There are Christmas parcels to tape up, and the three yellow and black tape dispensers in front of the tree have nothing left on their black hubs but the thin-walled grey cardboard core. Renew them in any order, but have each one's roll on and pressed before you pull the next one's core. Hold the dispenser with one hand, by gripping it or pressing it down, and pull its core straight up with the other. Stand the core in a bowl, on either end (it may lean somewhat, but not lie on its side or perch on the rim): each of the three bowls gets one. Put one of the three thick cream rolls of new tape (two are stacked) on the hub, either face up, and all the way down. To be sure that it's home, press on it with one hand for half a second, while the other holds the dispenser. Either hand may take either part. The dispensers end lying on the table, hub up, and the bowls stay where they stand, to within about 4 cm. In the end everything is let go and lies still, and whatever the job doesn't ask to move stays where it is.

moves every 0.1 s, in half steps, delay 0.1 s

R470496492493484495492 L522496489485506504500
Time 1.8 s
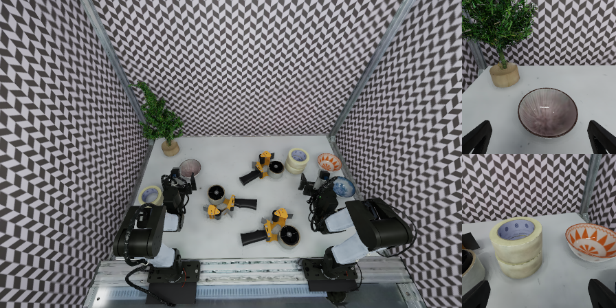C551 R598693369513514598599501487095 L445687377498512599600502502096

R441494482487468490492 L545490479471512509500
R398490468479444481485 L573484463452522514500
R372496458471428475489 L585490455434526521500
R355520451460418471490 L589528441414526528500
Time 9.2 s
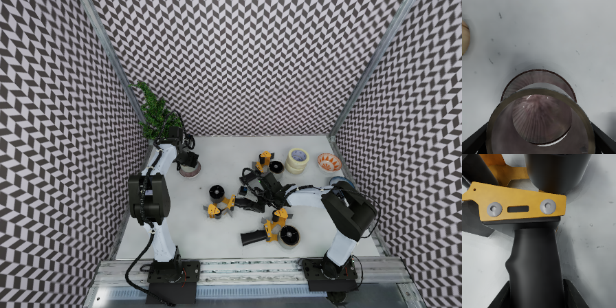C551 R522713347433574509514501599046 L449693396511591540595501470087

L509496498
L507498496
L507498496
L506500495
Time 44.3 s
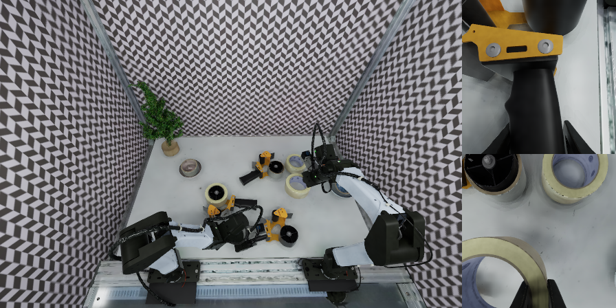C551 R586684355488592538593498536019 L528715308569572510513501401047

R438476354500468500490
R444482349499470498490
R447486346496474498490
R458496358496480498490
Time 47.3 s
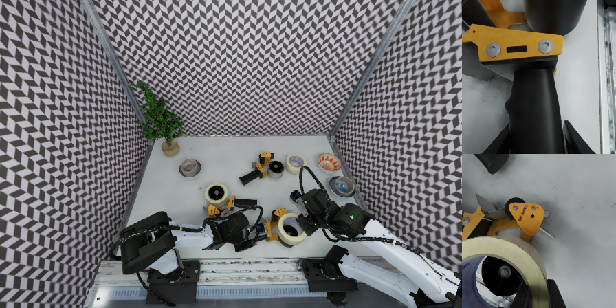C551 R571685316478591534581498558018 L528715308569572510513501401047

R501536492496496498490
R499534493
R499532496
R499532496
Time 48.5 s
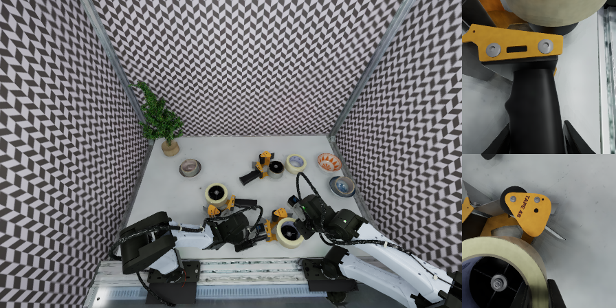C551 R571694315476592532580500559018 L528715308569572510513501401047

hold
R503508497
R503508497
R503508497
R505514496
R506520495497498497490
R506526495
R508530494498498494490
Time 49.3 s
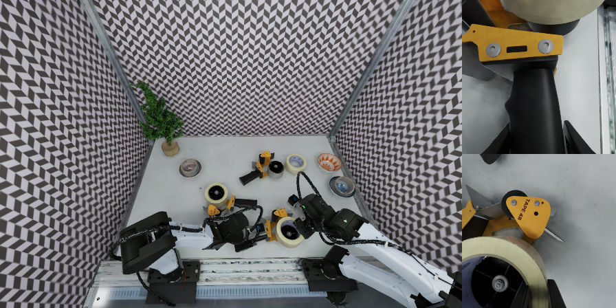C551 R571694316476591533581500559018 L528715308569572510513501401047

R508532494498496494490
R506530495498496494490
R505528496498496494490
R503522495499496496490
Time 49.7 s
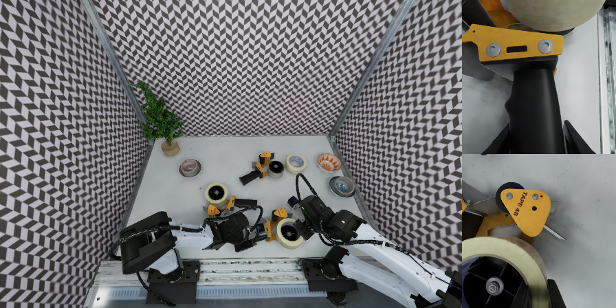C551 R571696315477592532580500559018 L528715308569572510513501401047

R503518495
R505516496
R505516496
R505516496
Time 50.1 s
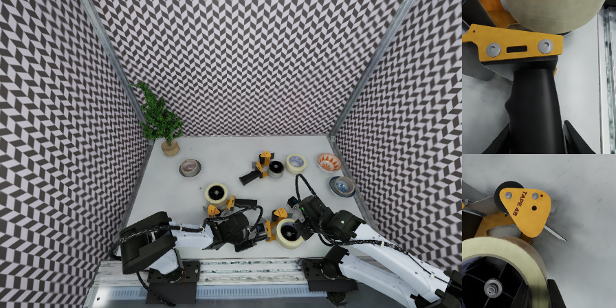C551 R571697315477592532580500559018 L528715308569572510513501401047

R505514496
R503508497
R505504496
R505504496
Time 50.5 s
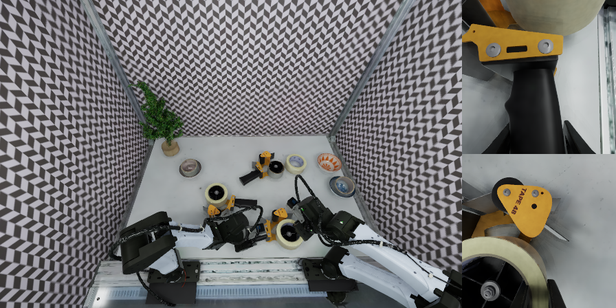C551 R571698315477592532580499560018 L528715308569572510514501401047

R505504496
R503504497
R503502497
R503502497
R503502497
R503502497
R504502499
R504502499
R503502497
R503502497
R504502499
R504502499
R503502497
R503502497
R503502497
R503502497
R503500497499500498514
R503498497499500498513
R494482489491500495540
R476462478482498494540
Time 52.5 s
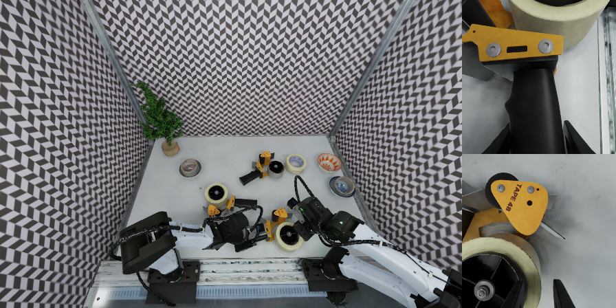C551 R573698315481592533580495560036 L528715308569572510514501401047

R453466459467498491540
R441482448457504483528
R449496449459508485517
R459498454464514488506
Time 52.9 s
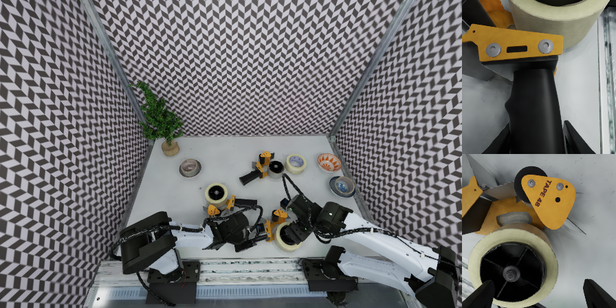C551 R567694311490598518576496565089 L528715308569572510514501401047

R477514475479516499500
R485534489488512505500
R495544491491510505500
R498544488491508502500
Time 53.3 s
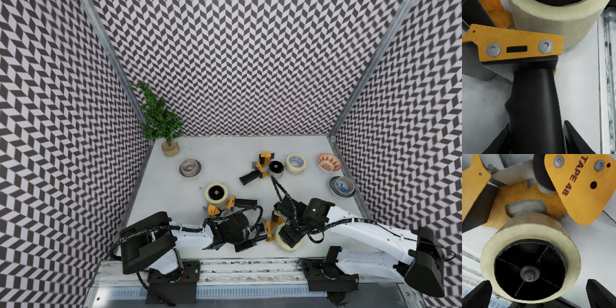C551 R565697307498600507578497563092 L528715308569572510514501401047

R495532491491506502500
R495528488491506502500
R500534484489506499500
R505538481487506497500
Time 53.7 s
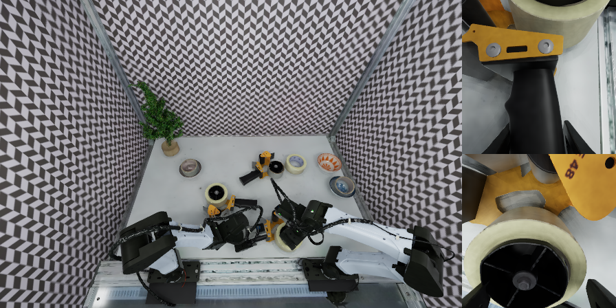C551 R566700306499600505578497562092 L528715308569572510513501401047

R504538483489506496500
R504536483490506498500
R504534483490504498500
R504534483490504498500
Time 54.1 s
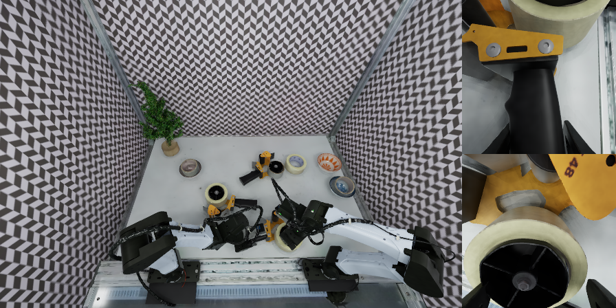C551 R566700306498600505579498561092 L528715308569572510513501401047

R504534483492504496500
R503534485492504496500
R504532486492504496500
R504532486492504496500
R504532486492504496500
R503532485492504496500
R504532486492504496500
R504532486492504496500
R500514487493504498500 L500498500500500500526
R495494491494504499500 L500498500500500500526
